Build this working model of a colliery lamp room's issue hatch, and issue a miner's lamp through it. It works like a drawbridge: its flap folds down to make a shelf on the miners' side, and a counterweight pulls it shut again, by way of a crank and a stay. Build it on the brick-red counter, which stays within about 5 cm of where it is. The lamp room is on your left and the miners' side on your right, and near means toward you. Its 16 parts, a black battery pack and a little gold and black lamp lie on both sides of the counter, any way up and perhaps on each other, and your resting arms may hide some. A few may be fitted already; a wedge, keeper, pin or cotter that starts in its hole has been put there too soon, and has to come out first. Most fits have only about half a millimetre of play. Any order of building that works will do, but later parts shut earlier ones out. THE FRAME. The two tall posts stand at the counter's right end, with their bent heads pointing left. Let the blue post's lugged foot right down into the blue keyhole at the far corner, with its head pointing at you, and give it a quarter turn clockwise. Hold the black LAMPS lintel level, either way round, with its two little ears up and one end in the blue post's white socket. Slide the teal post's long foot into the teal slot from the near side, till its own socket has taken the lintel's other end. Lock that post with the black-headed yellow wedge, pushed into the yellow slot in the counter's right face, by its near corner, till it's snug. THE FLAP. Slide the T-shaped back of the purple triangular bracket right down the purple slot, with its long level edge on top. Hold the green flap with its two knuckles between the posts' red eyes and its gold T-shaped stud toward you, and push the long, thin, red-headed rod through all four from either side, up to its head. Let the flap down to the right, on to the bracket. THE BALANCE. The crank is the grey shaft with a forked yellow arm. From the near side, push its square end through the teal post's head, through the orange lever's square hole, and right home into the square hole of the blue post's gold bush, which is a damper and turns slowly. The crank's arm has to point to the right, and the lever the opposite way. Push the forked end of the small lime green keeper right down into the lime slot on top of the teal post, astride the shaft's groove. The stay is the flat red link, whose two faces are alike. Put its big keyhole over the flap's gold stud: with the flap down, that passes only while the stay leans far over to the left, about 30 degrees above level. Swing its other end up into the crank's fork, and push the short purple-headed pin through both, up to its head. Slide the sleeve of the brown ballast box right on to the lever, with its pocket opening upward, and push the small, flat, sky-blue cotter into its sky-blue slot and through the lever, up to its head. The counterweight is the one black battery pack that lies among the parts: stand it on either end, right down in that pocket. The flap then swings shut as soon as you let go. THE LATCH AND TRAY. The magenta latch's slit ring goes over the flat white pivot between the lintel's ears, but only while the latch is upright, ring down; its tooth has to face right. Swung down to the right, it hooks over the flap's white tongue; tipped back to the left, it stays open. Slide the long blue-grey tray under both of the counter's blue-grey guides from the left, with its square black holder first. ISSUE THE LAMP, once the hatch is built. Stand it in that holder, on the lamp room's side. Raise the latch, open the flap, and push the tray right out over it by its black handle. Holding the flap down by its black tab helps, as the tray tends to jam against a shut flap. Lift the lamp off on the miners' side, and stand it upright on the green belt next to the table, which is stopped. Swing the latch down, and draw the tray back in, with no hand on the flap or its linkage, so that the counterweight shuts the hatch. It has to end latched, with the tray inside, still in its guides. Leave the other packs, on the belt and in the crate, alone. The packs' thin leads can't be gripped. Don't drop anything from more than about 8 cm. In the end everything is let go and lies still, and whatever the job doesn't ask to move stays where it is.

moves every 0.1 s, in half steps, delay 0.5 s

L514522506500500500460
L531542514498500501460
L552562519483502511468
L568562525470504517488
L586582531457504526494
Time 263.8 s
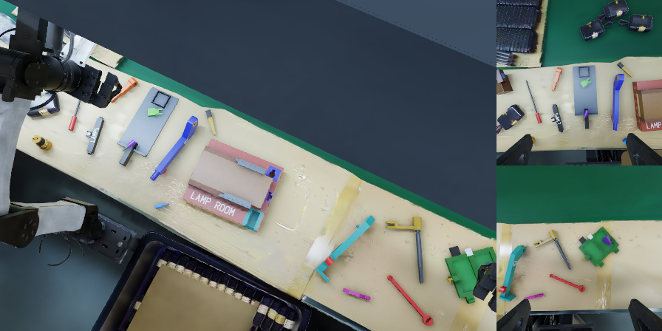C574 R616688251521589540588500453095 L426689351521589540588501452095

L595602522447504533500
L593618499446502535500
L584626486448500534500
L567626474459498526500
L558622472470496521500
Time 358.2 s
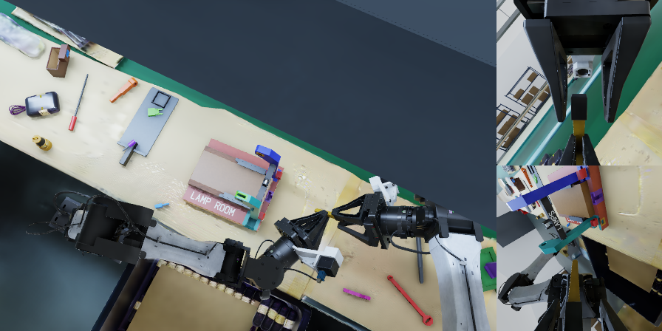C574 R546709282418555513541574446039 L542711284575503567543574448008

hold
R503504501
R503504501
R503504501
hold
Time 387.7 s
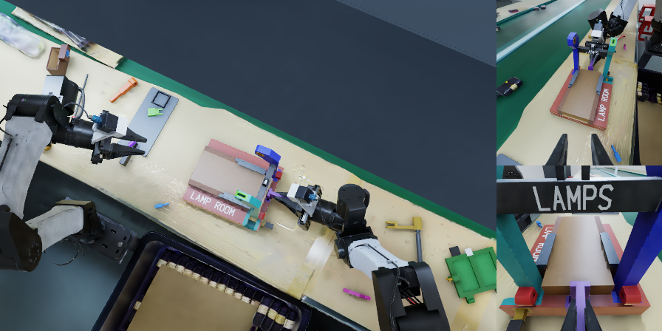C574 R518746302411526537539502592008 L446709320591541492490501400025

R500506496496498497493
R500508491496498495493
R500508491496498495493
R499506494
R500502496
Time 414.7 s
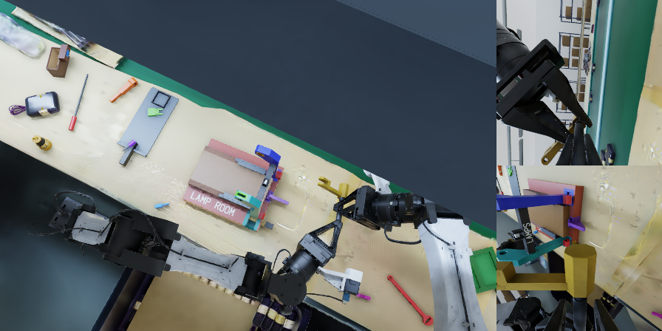C574 R550717288435575511572566478028 L550716280569502573505600492012

R525464492
R514480491
R503492492
R500496496
R498494501
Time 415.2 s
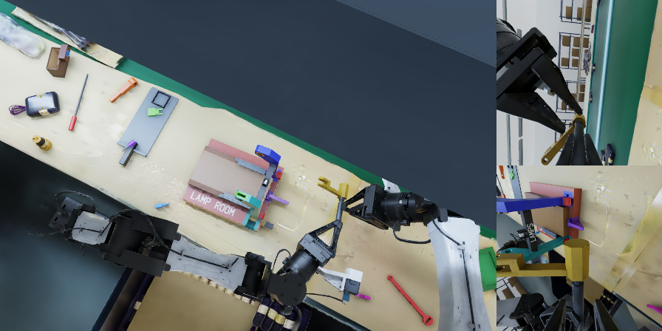C574 R554712288435575511572565476028 L550716280569502573505600492012

R498494501
R499494503
R499494503
R499496503
hold
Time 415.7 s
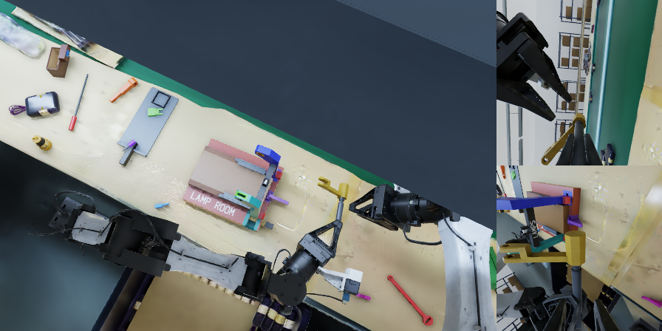C574 R556711287435575510572565476028 L550716280569502573505600492012

hold
hold
L491484504494502496490
L485470510488506493490
L478454515482506486490
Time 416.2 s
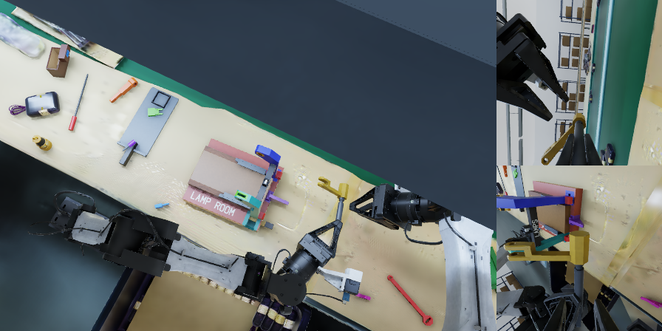C574 R556710288435575510572566478028 L550716280569502573505600492012

L477434518477506480490
L478428515475506477490
L478440513475506481490
L479452512474506484490
L479458512475506485490
L478456513472506485490
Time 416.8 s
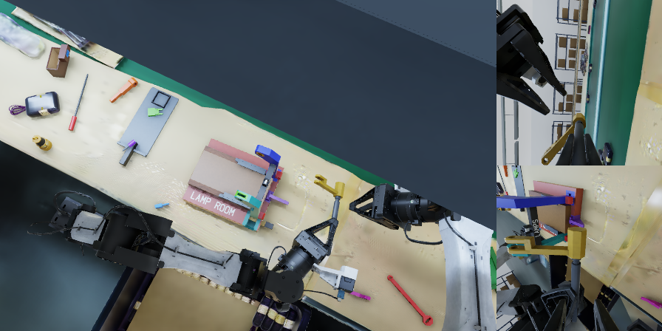C574 R556710288435575510572566478028 L547714282570505571507599486012

L474452515470508484490
L466438521458508478490
L458428527450508475490
L447420533437506471490
L442420535427506469490
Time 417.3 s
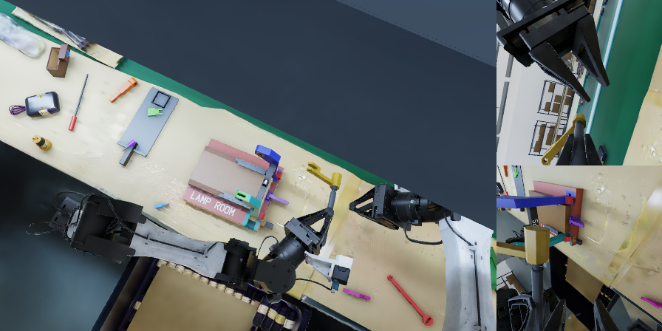C574 R556710288435575510572566478028 L543704285573508568516595472012

L439432534420504472490
L440440532415502472490
L444446527412498474490
L443450525410496475490
L443456524411494477490
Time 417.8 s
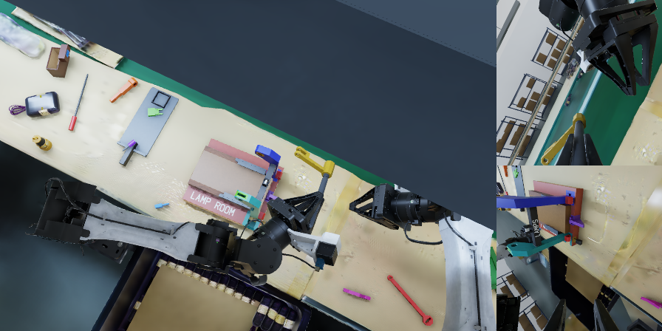C574 R556710288435575510572566478028 L534689292577516562529578445012

L440464523410492479490
L441470520410490479490
L443472519410488479490
L443476516411486481490
L445478516411484481490
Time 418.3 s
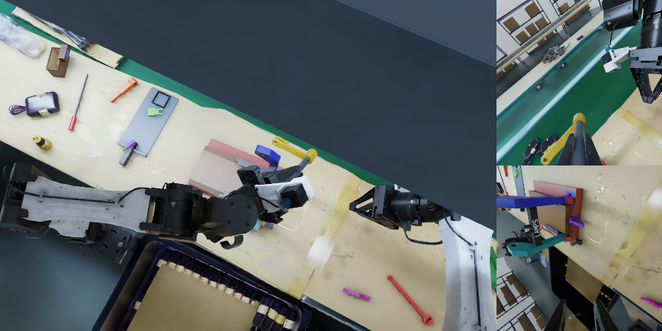C574 R556710288435575510572566478028 L522676300579532553542535416012

L446482513411482481490
L448484512411480481490
L449486509412478483490
L451486508413478482490
L451490508413476482490
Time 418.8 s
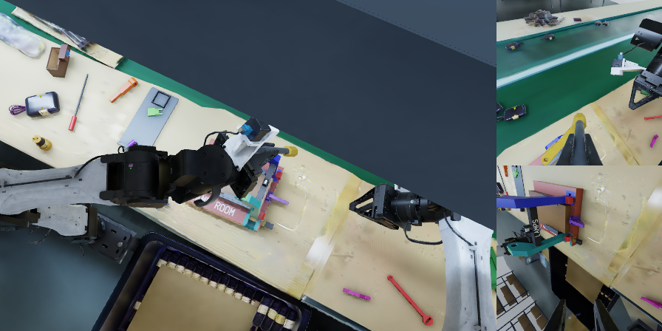C574 R556710288435575510572566478028 L511671308578547541553483417012

L451492508413476482490
L453494505416476483490
L455494504416476483490
L459498502416476483490
L460502504414474484490
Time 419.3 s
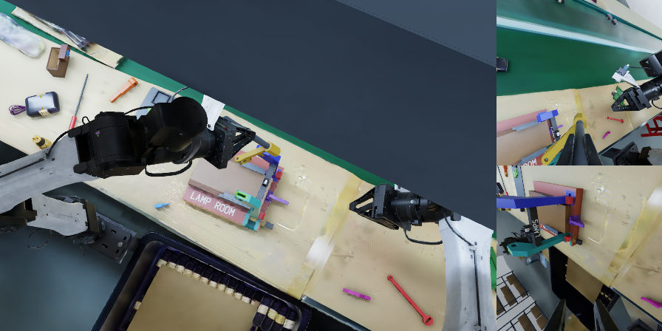C574 R556710288435575510572566478028 L501671315577558528563441449012

L462512503415474486490
L461522501414476488490
L476516492437486490490
L490504485461496492490
L502492477481504494490
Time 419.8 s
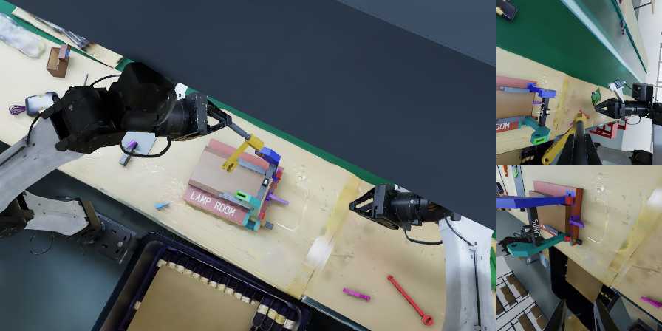C574 R556710288435575510572566478028 L491672322578561515562421499012

L504490480490506494490
L503492483494504496490
L502492486496504497490
L502494490
L502496495
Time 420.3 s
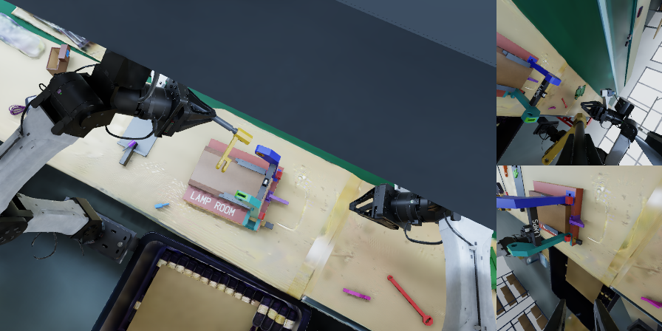C574 R556710288435575510572566478028 L486675324579561505556424534012

L503496496
L501496497
L502496499
hold
L500496500
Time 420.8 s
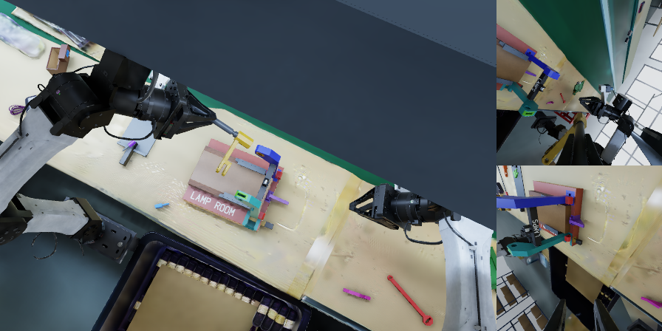C574 R556710288435575510572566478028 L486675323580560502555425536012

L501496502
hold
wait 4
L488510508481492498490
L478518515462484496490
L471526519451482495490
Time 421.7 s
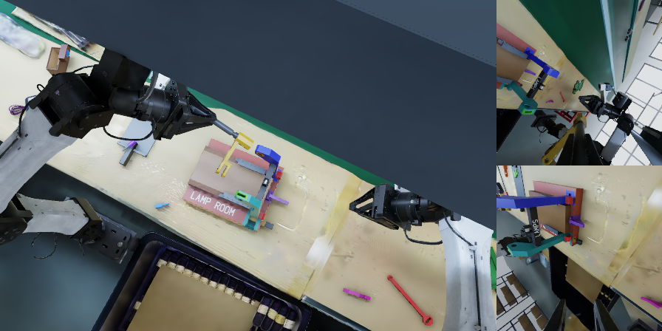C574 R556710288435575510572566478028 L486674322580559502555424535012

L470532517447480497490
L476530510447484497490
L476526505448484494490
R487488504513494489500 L482520500461490497490
R474478510526488481500 L490516494474494497490
R460464517542480468517 L496508491486500498490
R452448519556476459517 L496508493488500499490
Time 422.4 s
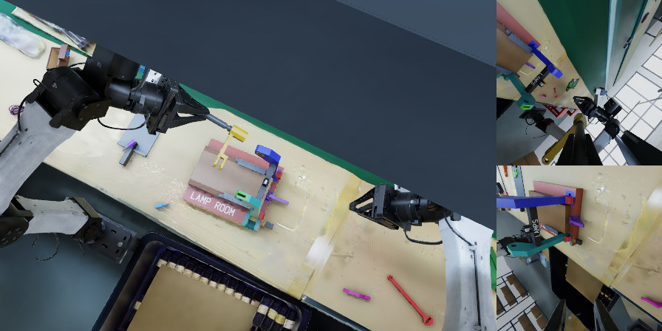C574 R556710288435575510572566478028 L481677327582557498548434557012

R452436525566476452510 L496508497493500499490
R458434532573478449500 L496508497493500499490
R461438539575478448500 L497510499
R462442545576478445500 L497506499
R462440550580480445500
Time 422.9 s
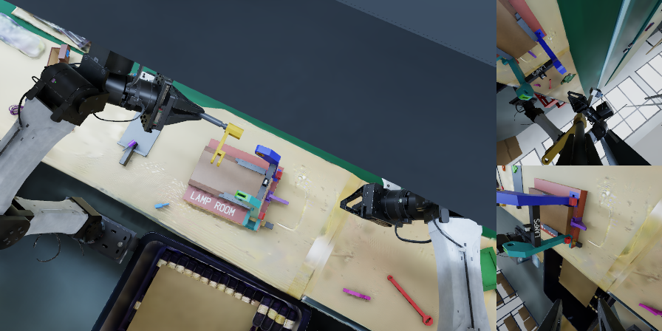C574 R549708289441579513579560493045 L480679327583555493544442568012

R463438552583480446500
R465432552585480447500
R465424557586480449500
R465420560589480450500
R459416558589480450500
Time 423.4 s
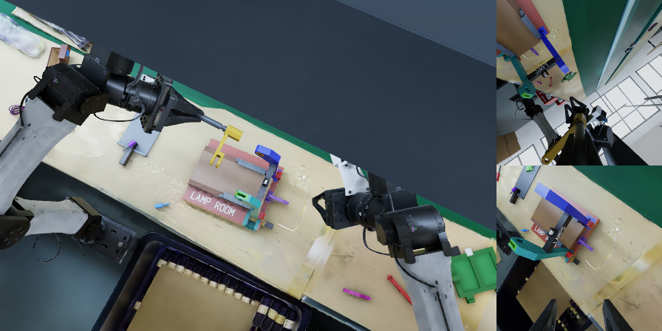C574 R536700292459584535590532529045 L479680326583555491544444570012

R459414558590480452500
R458408556593478453500
R457404554593478454500
R455398553594478456500
R453392550593480462500
